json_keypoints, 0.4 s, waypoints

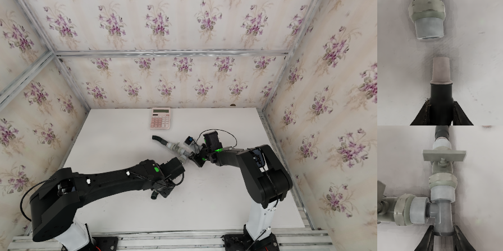R 380 -88 26, 36 60 -71, 85 -53 -2, 25. L 221 40 48, 27 1 -96, -61 -77 -18, 28. Camera -57 -60 791, 64 -2 -77, -2 -100 1
{"right": {"points": [336.7, -159.8, 111.4, 361.4, -75.7, 26.5, 399.1, -99.5, 25.5]}, "left": {"points": [188.7, 38.9, 163.7, 206.4, 21.4, 43.9, 235.6, 58.5, 52.4]}}

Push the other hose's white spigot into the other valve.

{"right": {"points": [336.5, -160.0, 111.1, 371.8, -82.4, 26.1, 388.7, -93.1, 25.6]}, "left": {"points": [195.6, 39.1, 160.4, 226.0, 36.3, 43.9, 237.8, 51.9, 48.3]}}
